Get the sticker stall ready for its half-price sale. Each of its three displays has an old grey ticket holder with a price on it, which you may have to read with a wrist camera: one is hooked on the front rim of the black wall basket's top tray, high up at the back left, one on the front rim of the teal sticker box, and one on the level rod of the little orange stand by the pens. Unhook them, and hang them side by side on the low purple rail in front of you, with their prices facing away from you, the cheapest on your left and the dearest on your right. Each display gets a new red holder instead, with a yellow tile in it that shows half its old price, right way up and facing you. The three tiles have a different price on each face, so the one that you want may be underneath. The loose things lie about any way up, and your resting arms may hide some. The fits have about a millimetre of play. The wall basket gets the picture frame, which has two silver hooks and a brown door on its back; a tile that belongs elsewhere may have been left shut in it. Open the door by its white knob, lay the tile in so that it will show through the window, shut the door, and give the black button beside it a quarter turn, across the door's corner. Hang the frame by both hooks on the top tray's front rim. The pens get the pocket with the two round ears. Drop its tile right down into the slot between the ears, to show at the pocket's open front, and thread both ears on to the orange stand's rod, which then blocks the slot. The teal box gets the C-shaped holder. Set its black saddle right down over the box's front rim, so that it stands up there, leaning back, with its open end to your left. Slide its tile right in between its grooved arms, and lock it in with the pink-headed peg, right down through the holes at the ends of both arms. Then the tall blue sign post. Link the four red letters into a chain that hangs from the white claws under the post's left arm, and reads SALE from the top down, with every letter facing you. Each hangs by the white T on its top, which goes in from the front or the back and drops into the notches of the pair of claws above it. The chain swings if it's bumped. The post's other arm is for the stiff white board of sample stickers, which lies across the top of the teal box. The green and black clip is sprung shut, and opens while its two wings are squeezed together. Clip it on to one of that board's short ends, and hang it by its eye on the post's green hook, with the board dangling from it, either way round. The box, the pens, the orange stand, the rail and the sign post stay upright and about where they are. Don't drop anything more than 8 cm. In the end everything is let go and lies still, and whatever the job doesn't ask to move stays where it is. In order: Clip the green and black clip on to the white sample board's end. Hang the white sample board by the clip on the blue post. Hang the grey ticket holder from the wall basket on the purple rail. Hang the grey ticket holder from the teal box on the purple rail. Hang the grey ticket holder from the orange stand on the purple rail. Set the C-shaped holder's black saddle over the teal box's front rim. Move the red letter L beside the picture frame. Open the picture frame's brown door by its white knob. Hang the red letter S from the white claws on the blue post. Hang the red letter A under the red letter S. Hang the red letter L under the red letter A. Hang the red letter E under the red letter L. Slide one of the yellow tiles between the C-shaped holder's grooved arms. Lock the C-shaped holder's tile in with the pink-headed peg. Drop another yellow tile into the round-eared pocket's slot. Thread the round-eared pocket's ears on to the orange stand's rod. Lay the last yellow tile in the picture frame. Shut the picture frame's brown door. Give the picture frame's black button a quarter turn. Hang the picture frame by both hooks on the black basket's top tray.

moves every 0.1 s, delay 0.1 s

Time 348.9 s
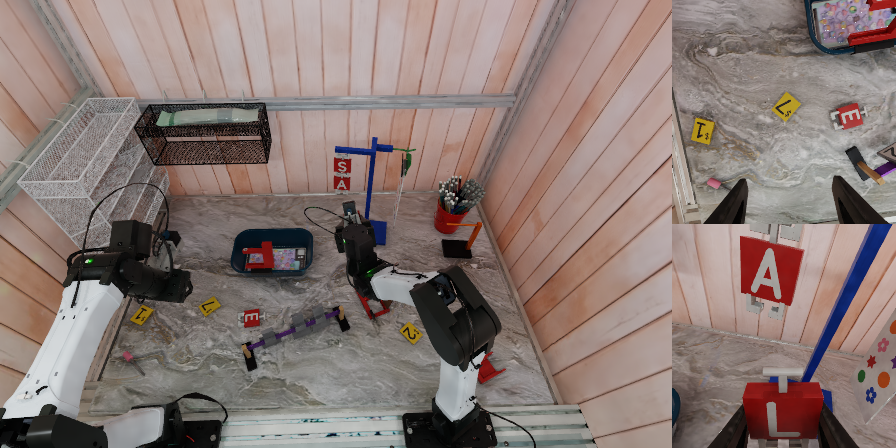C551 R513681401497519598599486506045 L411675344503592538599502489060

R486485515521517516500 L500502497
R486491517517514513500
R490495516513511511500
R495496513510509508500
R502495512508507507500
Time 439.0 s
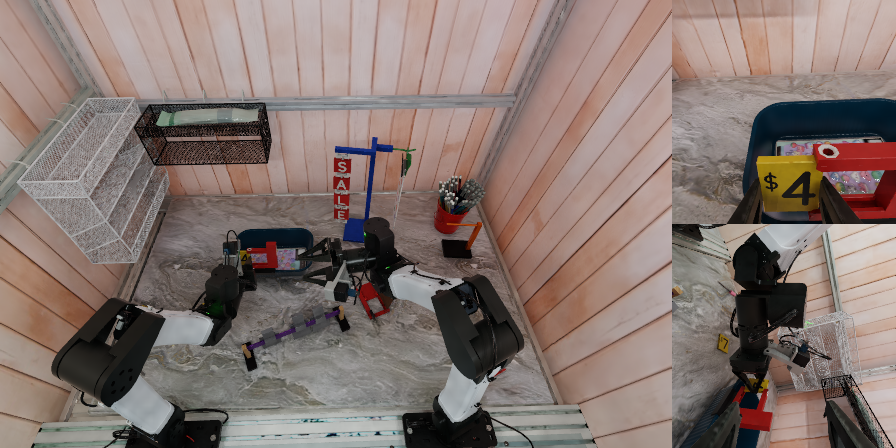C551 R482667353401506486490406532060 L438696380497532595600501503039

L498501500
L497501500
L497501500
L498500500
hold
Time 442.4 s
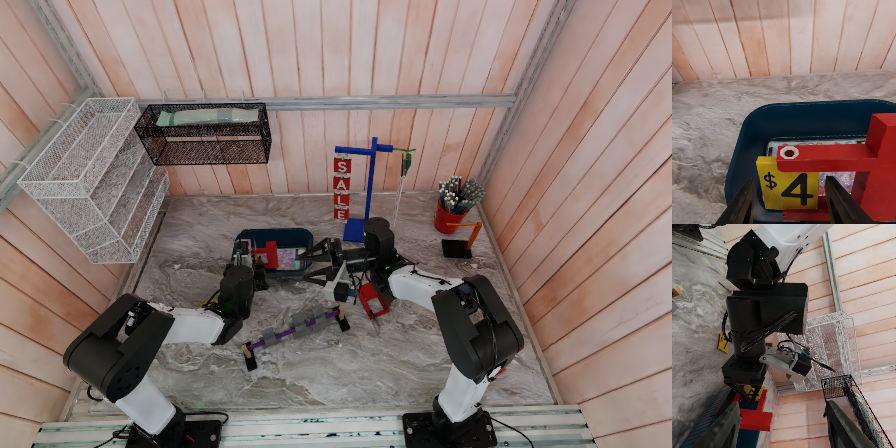C551 R482667353401506486490406532060 L443696380492531595600505506048

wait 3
L500499497
L500499495
L500498492
L499497490
L492496490
L486493491
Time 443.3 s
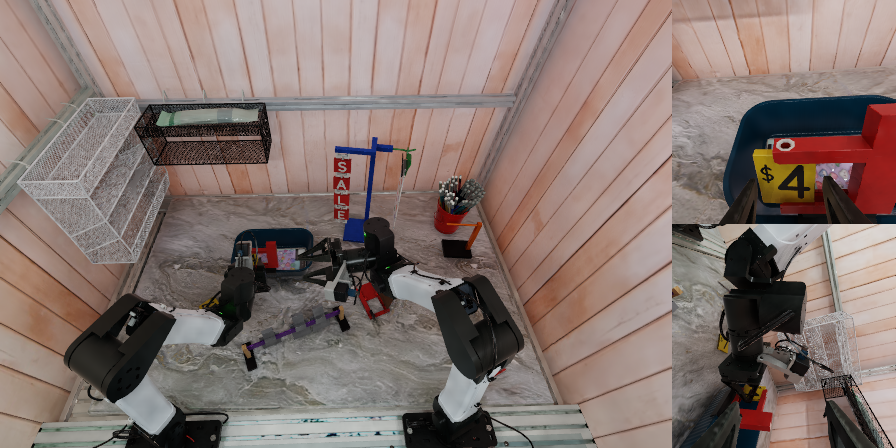C551 R482667353401506486490406532060 L443697379493532595600506506046

L481492493
L479494495
L479496496
L481495496
L482494496
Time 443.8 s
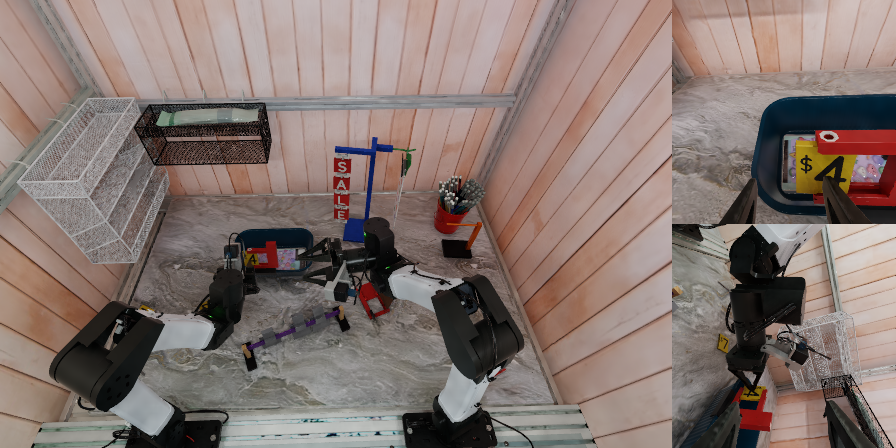C551 R482667353401506486490406532060 L435697377490532594599505509046

L483492496502503500500
L489493496502503500500
L492493497502503501500
L493494499502504501500
L492494499501503501500
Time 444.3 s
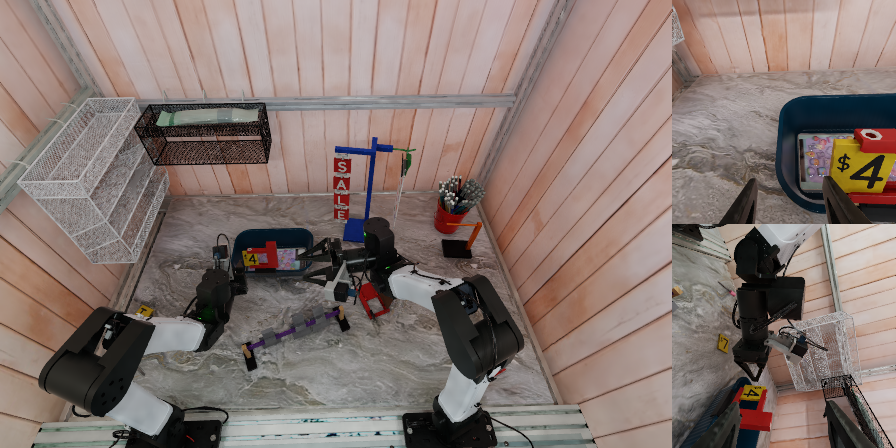C551 R482667353401506486490406532060 L430696377490532594599505509046

L495495501502503500500
L499496503502503500500
L501496503502503500500
L500498505
L500500507
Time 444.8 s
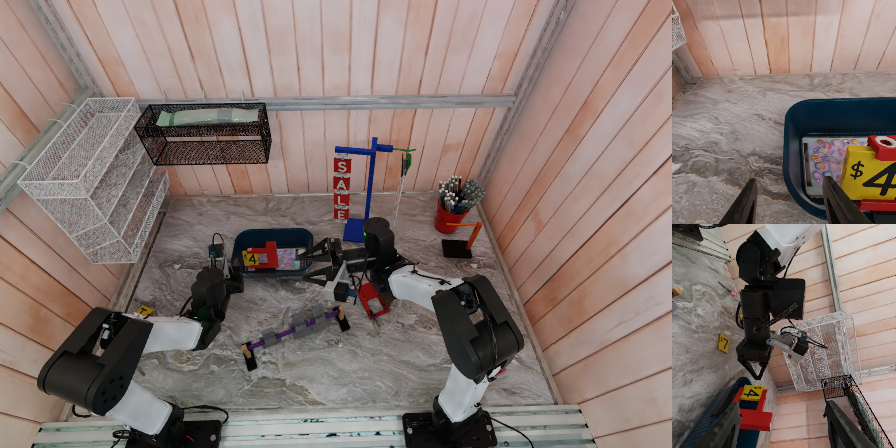C551 R482667353401506486490406532060 L428696378491531594600504508046

L500499507
L501496506
L501494504
L501493503
L501494503
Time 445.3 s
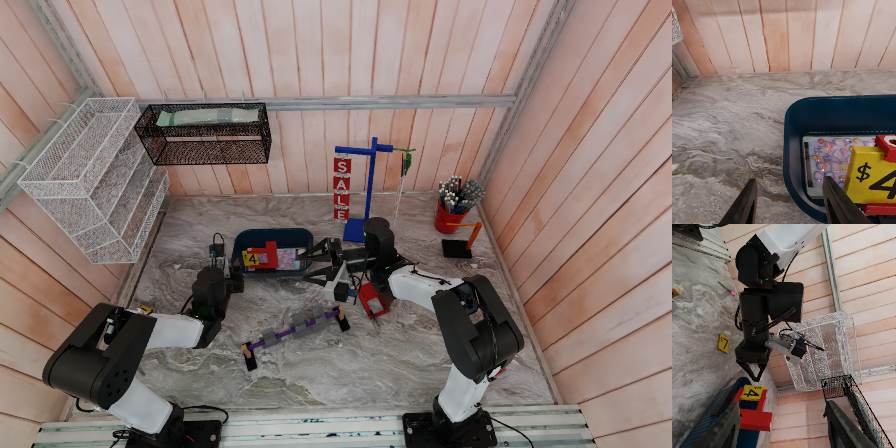C551 R482667353401506486490406532060 L428697379491532594600504508046

L501495503
L501496502
L501497501
hold
hold
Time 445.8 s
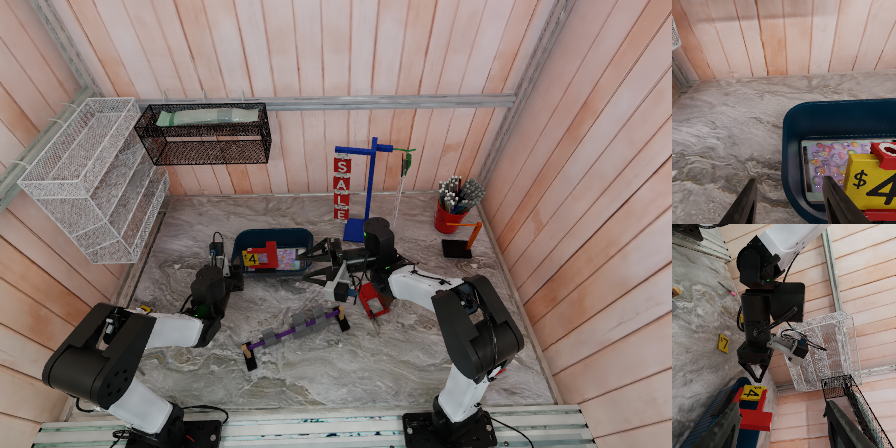C551 R482667353401506486490406532060 L428696379492531595600504506046

L503500499
L506502499499500500500
L508502499
L508502499
L510504499
L509505498
L509507498
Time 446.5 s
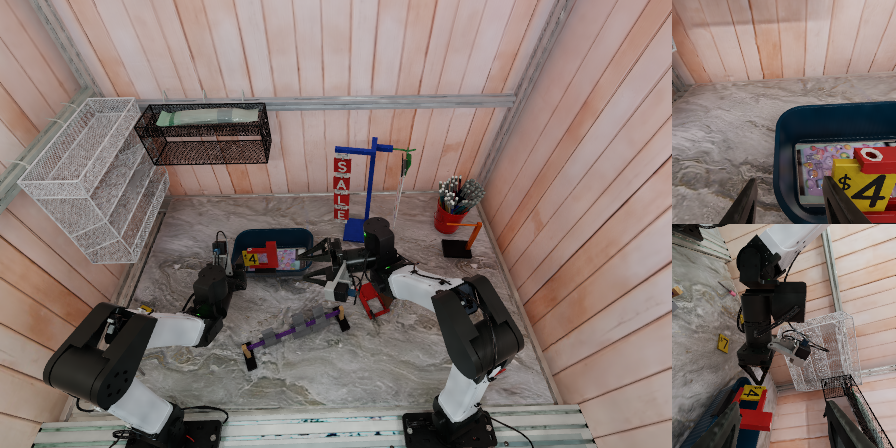C551 R482667353401506486490406532060 L431694380494530595600504505046

L509509498497498500500
L509509498497498500500
L509509498497498500500
L509509498497498500500
L509509498497498500500
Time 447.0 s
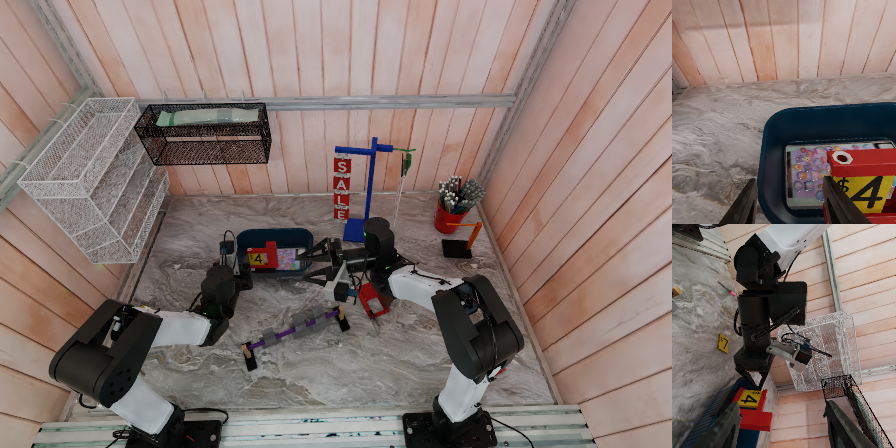C551 R482667353401506486490406532060 L435694380495529596600505504046

L509510498497497500500
L510510497497497500500
L506510497497497500500
L503509497496498500500
L499508495496498500500
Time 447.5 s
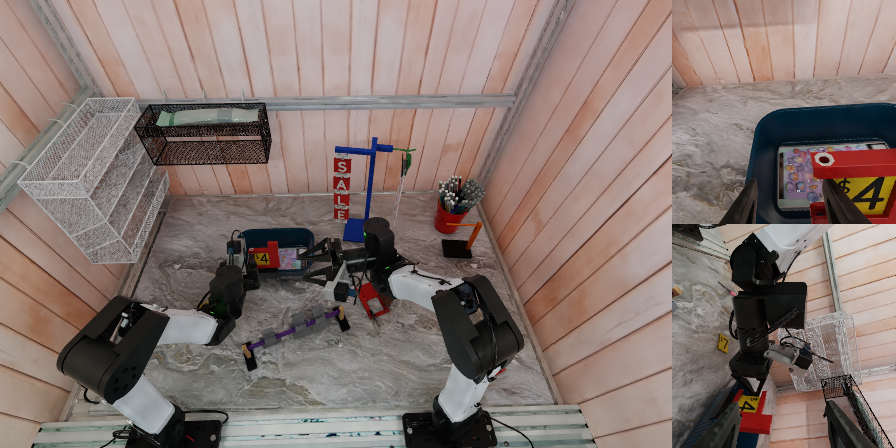C551 R482667353401506486490406532060 L439695381494529596600505505046

L497507494497499500500
L497506490497499500500
L497504487
L498502480
L498500476
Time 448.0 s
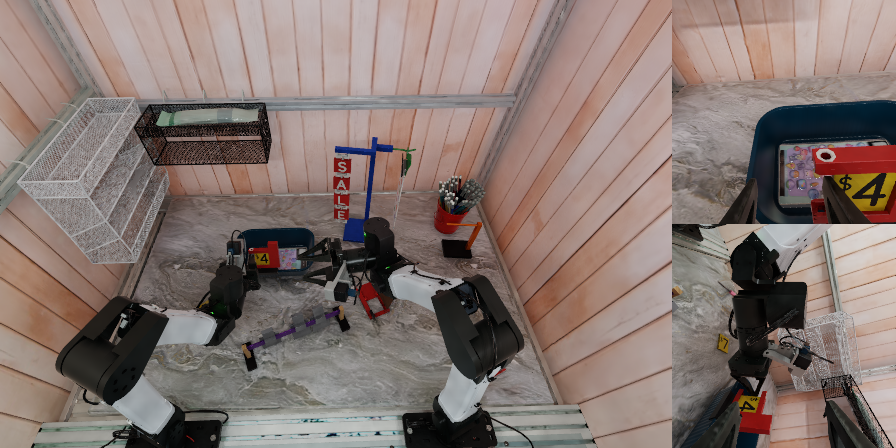C551 R482667353401506486490406532060 L438695380494530595600505505046

L498501478
L497503480497498500500
L496506481496497500500
L496507481496497501500
L496506482497498501500
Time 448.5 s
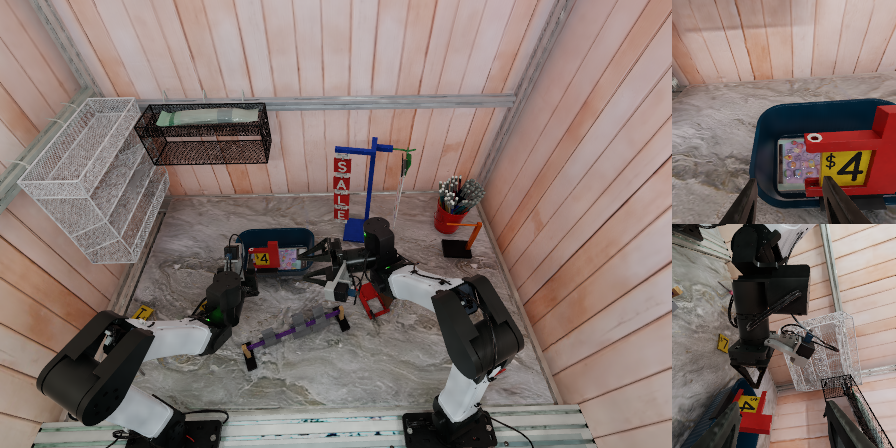C551 R482667353401506486490406532060 L439692374495529596600504504046

L495506483497498501500
L495507483497498501500
L496506483497498500500
L496507486497498500500
L496508488497498500500
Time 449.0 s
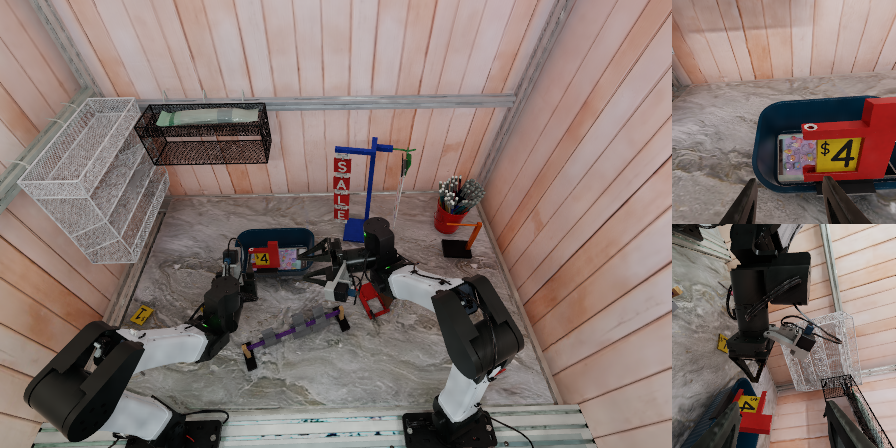C551 R482667353401506486490406532060 L439691371495529596600504504046

L496509491496497501500
L496509491496498501500
L496509492497498501500
L496506492498498500500
L497506493
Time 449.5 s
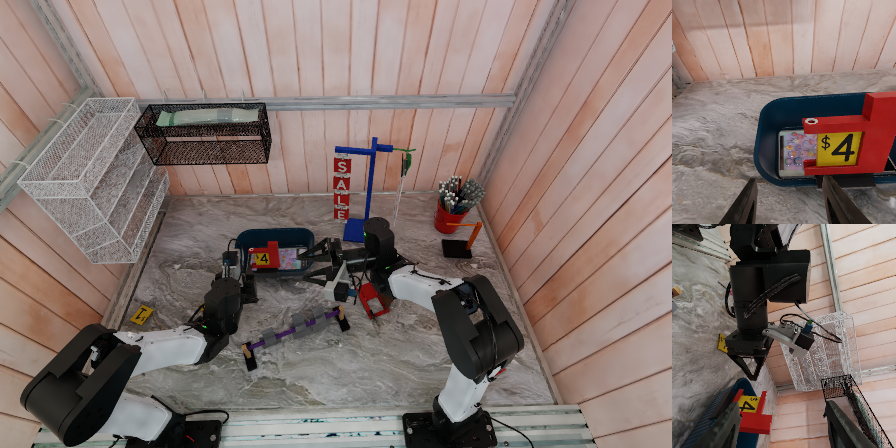C551 R482667353401506486490406532060 L439692369494530595600505505046

L498504496
L498502498
L499502499
hold
hold
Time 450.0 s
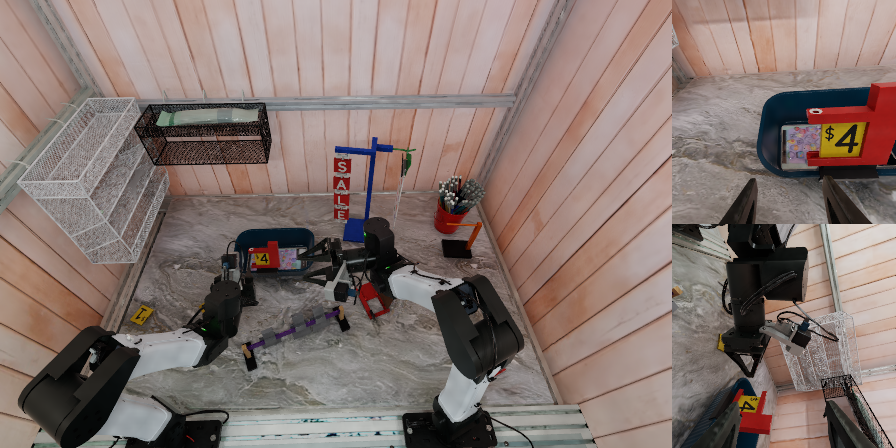C551 R482667353401506486490406532060 L438693368492531595600505506046

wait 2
L491510494494496500493
L482520487489492499493
L479523485487491499500
L472522480486489497500
L466520475485487495500
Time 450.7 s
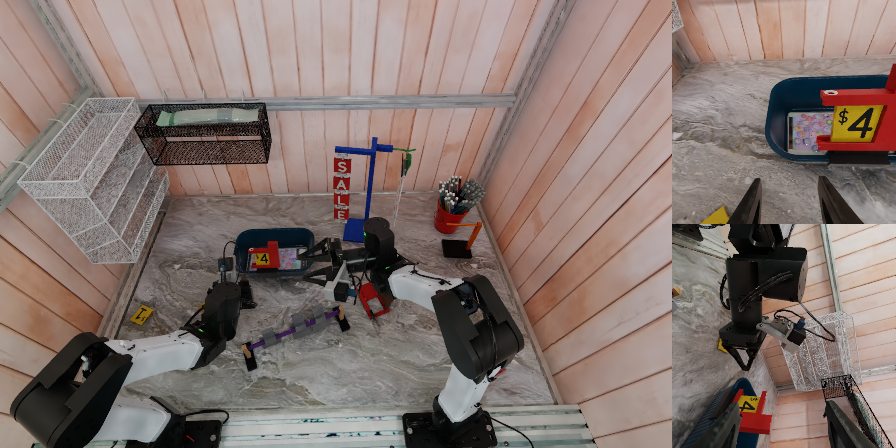C551 R482667353401506486490406532060 L435696365488539592599504511040

L464517474486486495500
L463517472486485494500
L462522469484485494500
L464523470484486495500
L465522468483486493500
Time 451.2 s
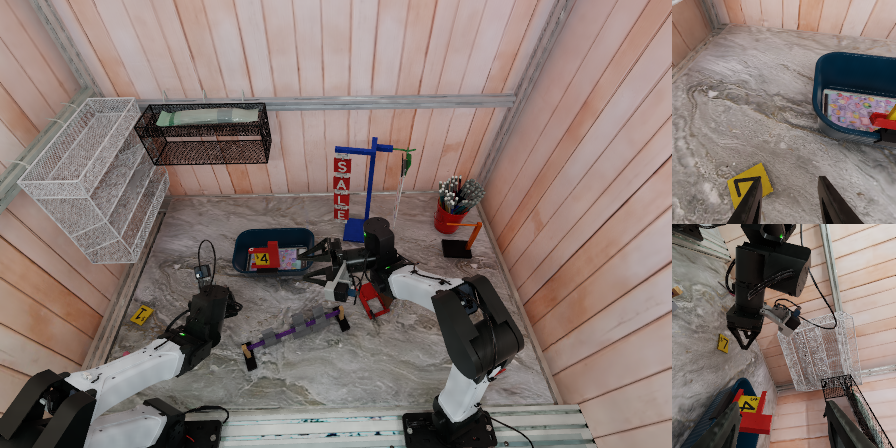C551 R482667353401506486490406532060 L422699356477551583596498528040

L467522467482486491500
L472520470484489492500
L472517470484489491500
L471516470484488491500
L477513475487490492500
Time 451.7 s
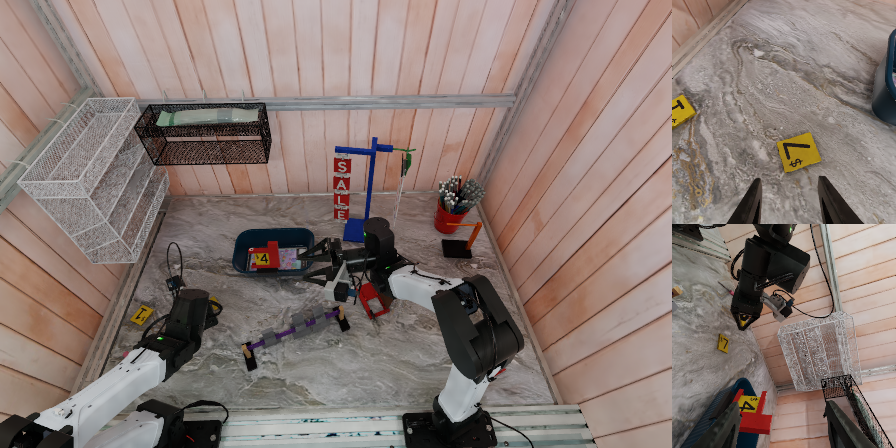C551 R482667353401506486490406532060 L409704346469565569589494546039

L476509477488491492500
L474506478488491491500
L478503483490492492500
L479502483490494492500
L477503482489494492500
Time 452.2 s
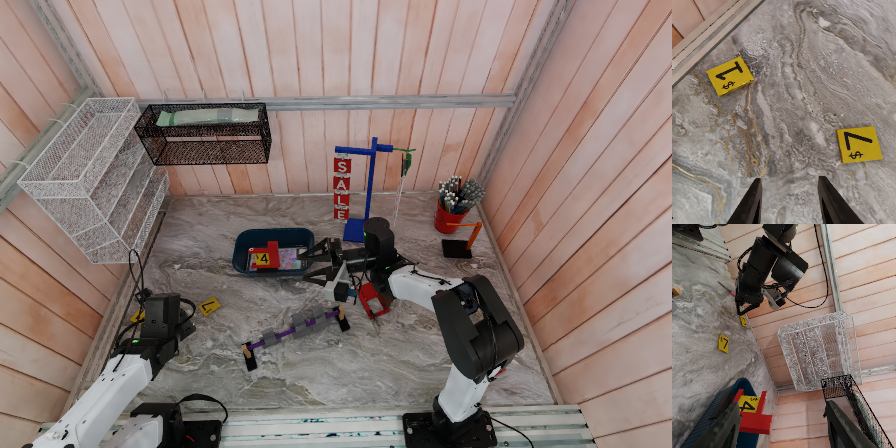C551 R482667353401506486490406532060 L396708337464576554578493562039

L479502485491495494500
L478502485490496493500
L477503484489496492500
L478502486490496493500
L478504485489497493500
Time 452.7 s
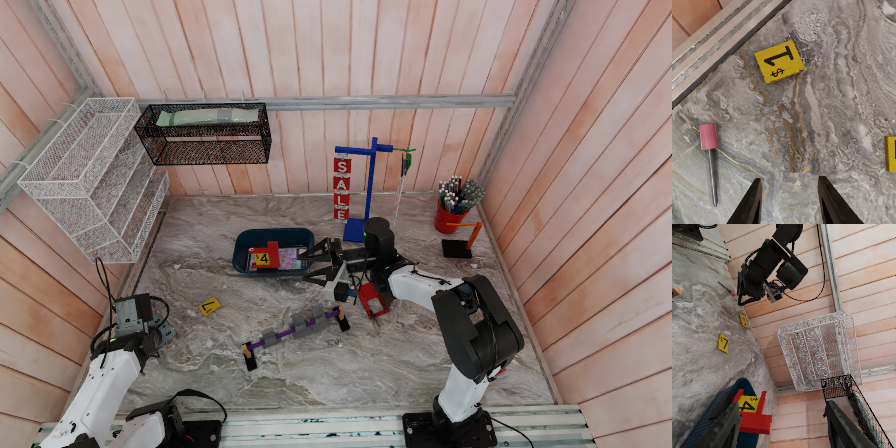C551 R482667353401506486490406532060 L385709329464584540567494574039

L481505485490498493500
L478504485490497493500
L487502491493499495500
L490500495494501495500
L490500496495501496500
